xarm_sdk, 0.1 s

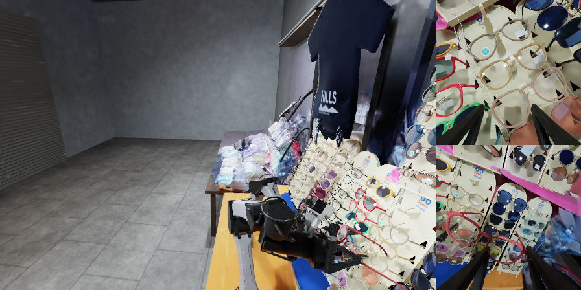R 211 -368 473, 99 -4 -10, 0 -90 44, 60. L 367 -162 331, 94 -26 23, -12 -87 -48, 77. Camera -38 -795 860, -12 95 -30, 99 12 0
right.set_servo_cartesian([210.8, -368.3, 473.3, 102.3, -63.1, 76.6])
right.set_gripper_position(556)
left.set_servo_cartesian([367.2, -161.7, 331.2, -64.1, -57.9, -127.8])
left.set_gripper_position(708)

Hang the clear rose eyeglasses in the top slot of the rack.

right.set_servo_cartesian([210.9, -368.4, 473.3, 102.3, -63.1, 76.6])
right.set_gripper_position(504)
left.set_servo_cartesian([368.3, -162.7, 329.0, -64.5, -57.9, -127.5])
left.set_gripper_position(698)
